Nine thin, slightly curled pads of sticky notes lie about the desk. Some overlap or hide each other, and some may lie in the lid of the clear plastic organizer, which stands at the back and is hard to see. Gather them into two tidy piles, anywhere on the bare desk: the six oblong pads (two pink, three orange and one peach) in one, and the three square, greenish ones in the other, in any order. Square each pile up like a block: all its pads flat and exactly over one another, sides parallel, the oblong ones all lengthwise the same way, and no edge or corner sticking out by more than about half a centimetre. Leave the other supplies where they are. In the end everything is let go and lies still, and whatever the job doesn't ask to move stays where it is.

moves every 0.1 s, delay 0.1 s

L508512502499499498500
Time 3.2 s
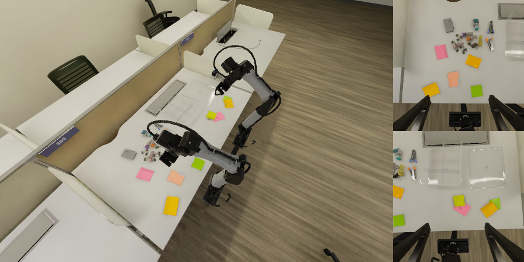C557 R540677445459587526554501584093 L466677328456586526550500586093

L516525504497499495500
L523534505496498493500
L525532505496497494500
L524529503497496496500
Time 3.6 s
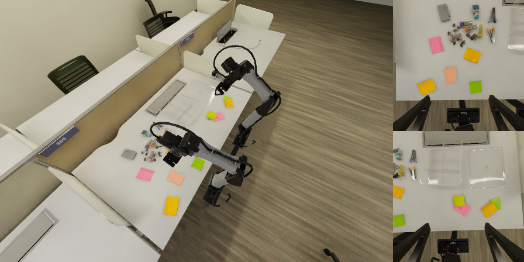C557 R540677445459587526554501584093 L472688330465591523552498586093

L523529503497495496500
L522530503497495496500
L522531503496495496500
L521531503496495495500
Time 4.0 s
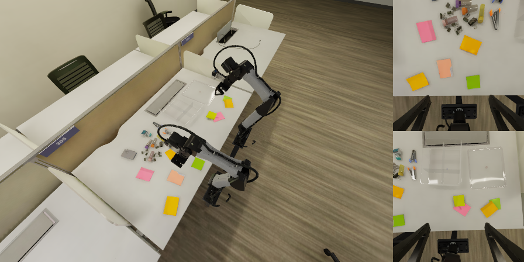C557 R540677445459587526554501584093 L481700332472594518551499586093

L522531503496494495500
L521531503497494495500
L522532503497494495500
L522532503497494495500
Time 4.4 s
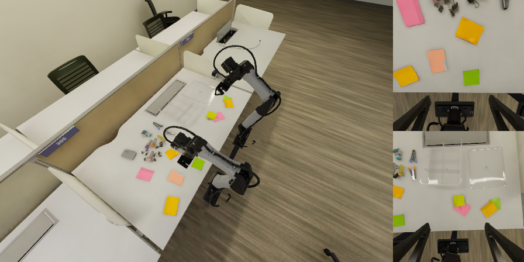C557 R540677445459587526554501584093 L488712334479597513549499587093

L522532503497494495500
L522532504497494495500
L522532504497494495500
L523532504497494494500
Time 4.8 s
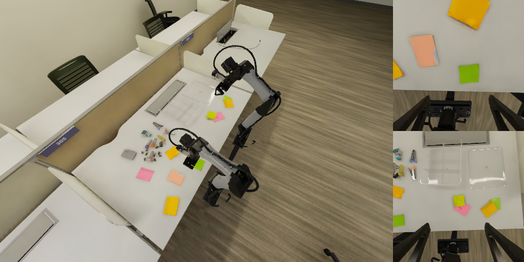C557 R540677445459587526554501584093 L497724335487599508548499588093

L523533504496494494500
L515522502497495496500
L514521502497495496500
L513519502498495496500
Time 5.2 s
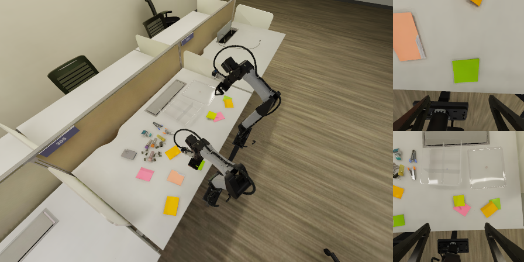C557 R540677445459587526554501584093 L502732337491599505545499589093

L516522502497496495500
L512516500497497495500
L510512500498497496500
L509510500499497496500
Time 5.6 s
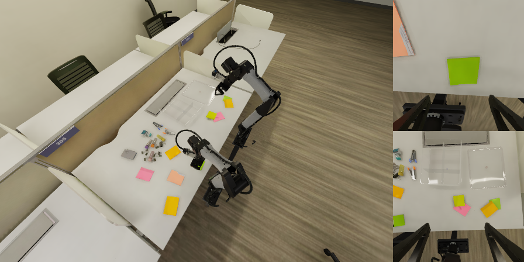C557 R540677445459587526554501584093 L505738338494600503544500590093

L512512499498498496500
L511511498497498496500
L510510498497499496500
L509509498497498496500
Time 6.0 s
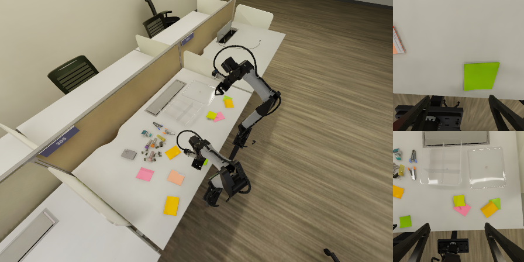C557 R540677445459587526554501584093 L507741339496600503543499590093

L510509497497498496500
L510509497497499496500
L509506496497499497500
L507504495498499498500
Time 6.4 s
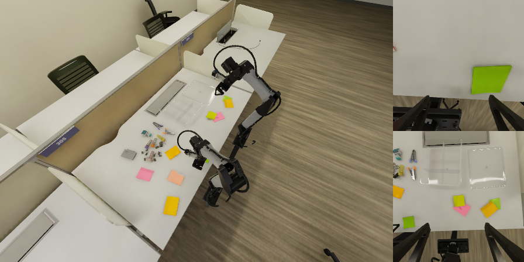C557 R540677445459587526554501584093 L509743340498600503542499591093

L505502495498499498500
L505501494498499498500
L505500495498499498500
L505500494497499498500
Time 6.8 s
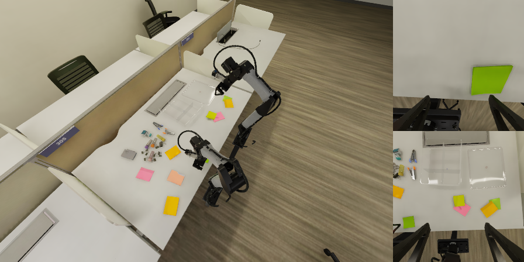C557 R540677445459587526554501584093 L509744340498600503542498591093

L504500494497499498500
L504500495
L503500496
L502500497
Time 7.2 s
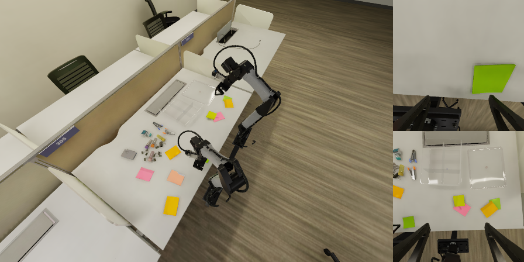C557 R540677445459587526554501584093 L510744339499600501541499591093

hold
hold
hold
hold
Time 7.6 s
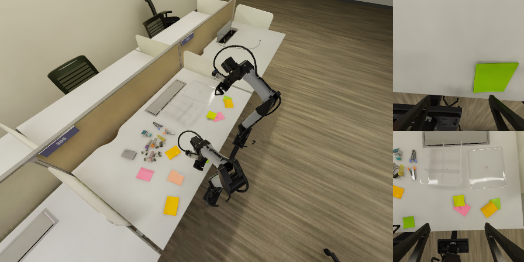C557 R540677445459587526554501584093 L510744338500600500541500591093

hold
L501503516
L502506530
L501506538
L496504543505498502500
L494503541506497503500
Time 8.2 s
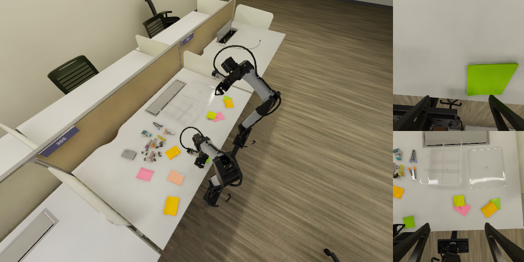C557 R540677445459587526554501584093 L513747345502600496543503590093

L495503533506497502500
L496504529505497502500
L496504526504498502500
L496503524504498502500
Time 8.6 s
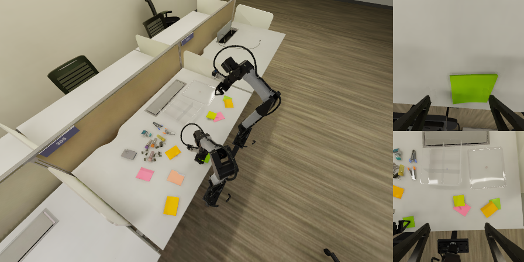C557 R540677445459587526554501584093 L513749352501600497542502591093

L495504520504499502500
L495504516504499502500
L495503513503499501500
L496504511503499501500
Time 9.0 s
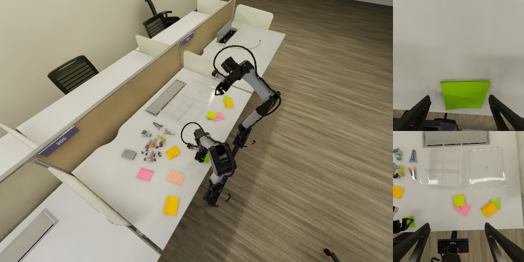C557 R540677445459587526554501584093 L513751355501600498541501591093

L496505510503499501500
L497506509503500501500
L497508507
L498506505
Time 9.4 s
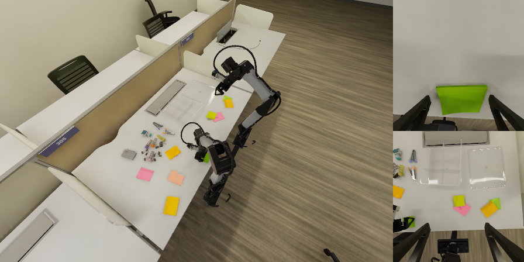C557 R540677445459587526554501584093 L512752356501600500541500591093

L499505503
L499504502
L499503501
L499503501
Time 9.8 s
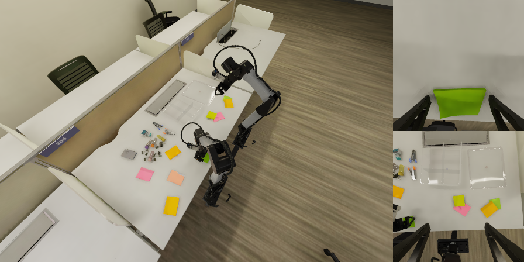C557 R540677445459587526554501584093 L512753357500600501541499591093

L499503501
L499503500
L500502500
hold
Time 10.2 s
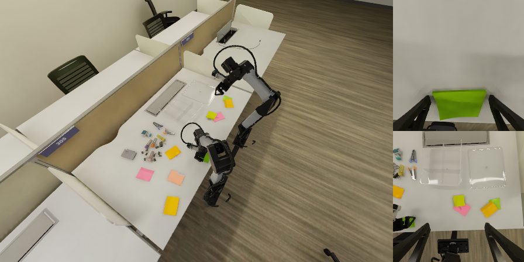C557 R540677445459587526554501584093 L512754357500600501541499591093

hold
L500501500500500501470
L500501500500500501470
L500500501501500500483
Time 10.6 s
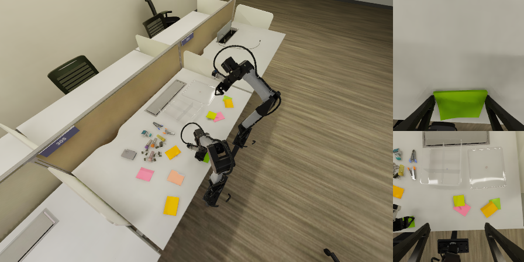C557 R540677445459587526554501584093 L512754357500600500541500591075

L500500501500500500489
L500501501500500500489
L500500501500500500489
R506511506499504498500 L500490501
R512522511497509496500 L500480501
R517531516496513494500 L500471503
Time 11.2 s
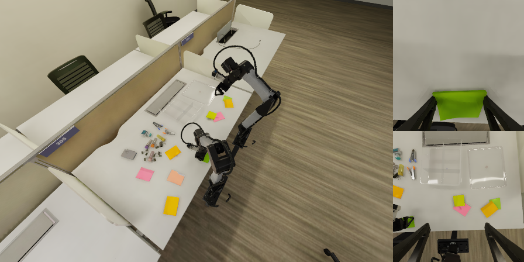C557 R541681446461589525556501583093 L512754356500600500541500591075

R519531519497515495500 L499463506
R519528520498516496500 L500464514
R519528520498516496500 L501469519501501500490
R519527520498516497500 L503478522
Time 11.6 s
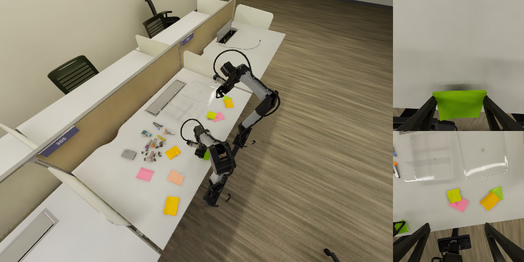C557 R547692451472593524568502574093 L512745361500600502542498591075

R519528520497516496500 L502485524
R519530520497516496500 L503491525498501499490
R519532521496516496500 L502492526
R519534521495516496500 L502492528
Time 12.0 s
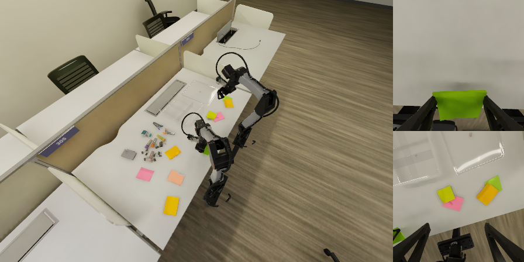C557 R553702456480595523578502562093 L513743370500600501544499590075

R519534522495516495500 L501493528499500500490
R518534521495515496500 L501493529499501500490
R518534520495515496500 L501493528
R520534519494516496500 L501493528
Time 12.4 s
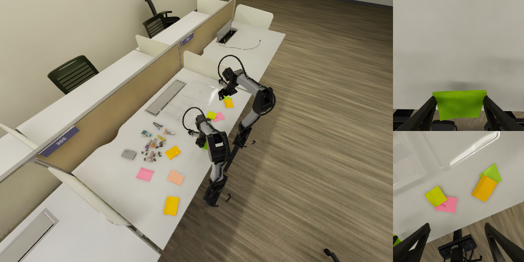C557 R559713462487597519587502549093 L513744380500600501546499589075

R520534519494516496500 L501493527499501500490
R520534519494516496500 L501493527
R520535518493516496500 L502494527
R520535518493516497500 L502494527499501501490
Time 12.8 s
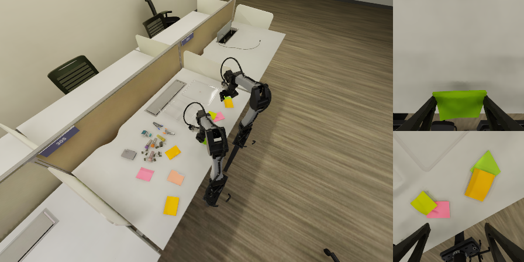C557 R565723468493599514594502535093 L514743390500600502547498588075

R521536517493516497500 L502494527
R520533515493515497500 L501494524
R517529513494513497500 L500493521498500500490
R514524510495511498500 L499494515
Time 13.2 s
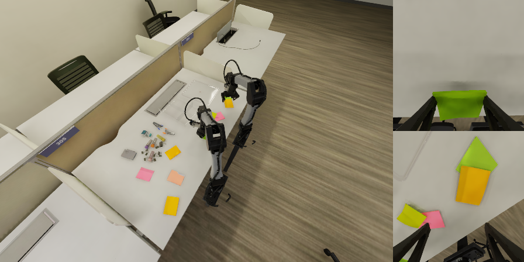C557 R570733474497600507598502521093 L515744399500600503548498587075

R510515506496507498500 L499494508
R510512505497507498500 L500495505497500500490
R509511504496506498500 L501495505
R509511504496506498500 L500495507
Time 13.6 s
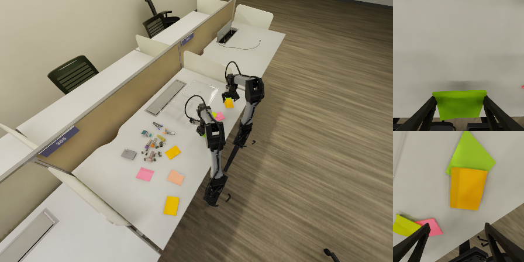C557 R572738476498600505599501515093 L515744403500600501549499587075

R509510504497506499500 L500495506499501501490
R507507505498505499500 L499494505
R507506505498505499500 L499494505
R506508504497505499500 L499494506
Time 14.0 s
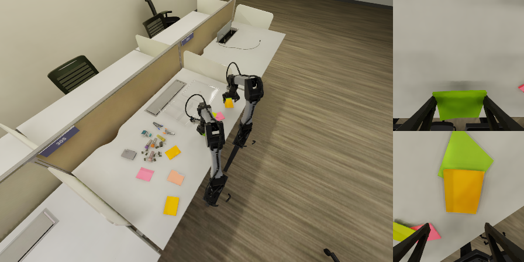C557 R574741477498600503599501511093 L516743405500600502549498587075

R506507504497504499500 L499495505
R505503504498504499500 L499496502
R504500503 L498495501
R503498503 L498495500
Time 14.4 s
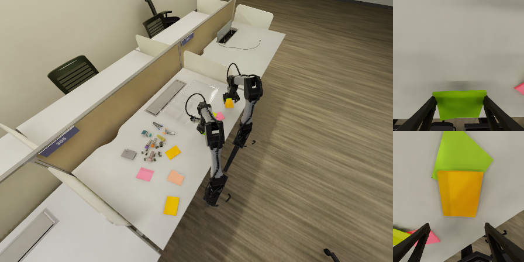C557 R575743478499600502600501508093 L516744406500600502550498587075

R502498502 L498495500
R503498501 L498495500
R503499501 L498495500
R503500499 L498496500
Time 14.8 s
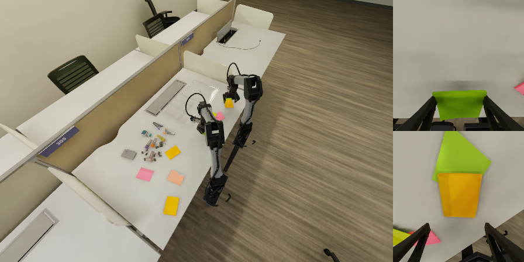C557 R575743479499600502600501508093 L516743406500600501550499587075

R502500498 L498498499
R502500497 L498500498
R501500498 L498500498
hold
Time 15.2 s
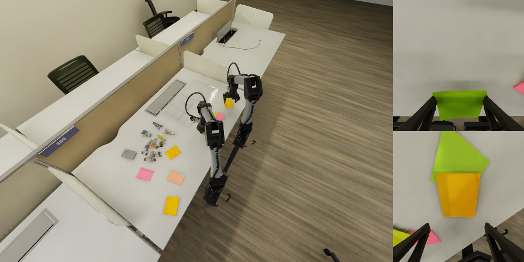C557 R575743478499600501600501506093 L516742406500600500550500587075

hold
hold
hold
R500505510 L503506501
R499510517500500499500 L506510502
